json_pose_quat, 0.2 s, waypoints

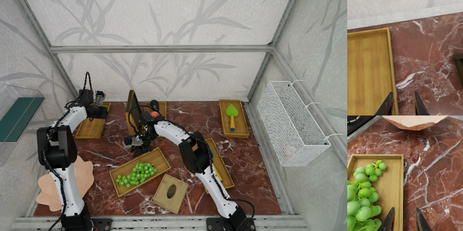R 317 139 68, -37 68 -63, 87 50 2, 29. L 556 332 102, 60 -9 -79, -15 -99 0, 29. Camera -122 -61 886, 64 0 -77, -1 -100 0
{"right": {"position": [0.317, 0.139, 0.068], "rotation": [0.367, -0.448, -0.784, -0.223], "gripper": 0.029}, "left": {"position": [0.556, 0.332, 0.102], "rotation": [0.024, 0.944, -0.070, 0.322], "gripper": 0.029}}

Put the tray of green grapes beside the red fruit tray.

{"right": {"position": [0.313, 0.136, 0.066], "rotation": [0.374, -0.449, -0.782, -0.217], "gripper": 0.028}, "left": {"position": [0.579, 0.356, 0.075], "rotation": [0.005, 0.957, -0.010, 0.291], "gripper": 0.028}}
